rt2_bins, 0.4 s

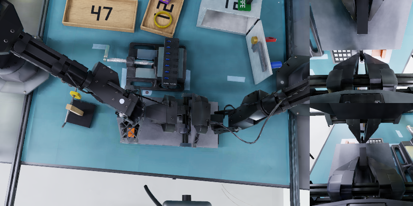R -156 -7 78, -2 94 -33, 100 2 0, 14. L -157 81 64, -2 1 -100, -100 -3 2, 7. Camera -250 14 790, 20 1 -98, 8 -100 1

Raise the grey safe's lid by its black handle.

0 128 128 128 128 128 128 226 149 130 155 127 130 127 255
